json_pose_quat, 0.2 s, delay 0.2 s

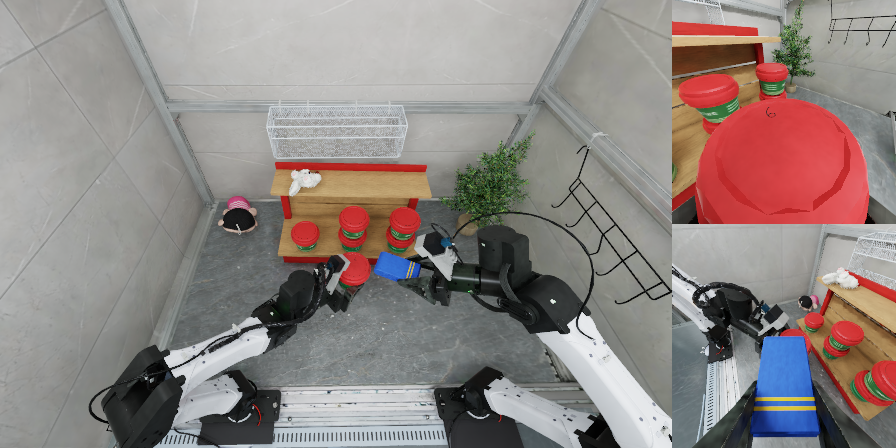R 191 -92 352, 37 83 -42, 92 -40 2, 50. L 261 19 212, 61 -76 -24, -78 -63 1, 77. Camera -118 64 879, 64 -1 -77, -1 -100 0
{"right": {"position": [0.191, -0.092, 0.352], "rotation": [0.288, -0.703, -0.466, -0.453], "gripper": 0.050}, "left": {"position": [0.261, 0.019, 0.212], "rotation": [0.271, 0.710, -0.337, 0.555], "gripper": 0.077}}

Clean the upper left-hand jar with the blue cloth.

{"right": {"position": [0.187, -0.093, 0.345], "rotation": [0.293, -0.710, -0.463, -0.442], "gripper": 0.007}, "left": {"position": [0.263, 0.018, 0.242], "rotation": [0.285, 0.683, -0.329, 0.587], "gripper": 0.036}}
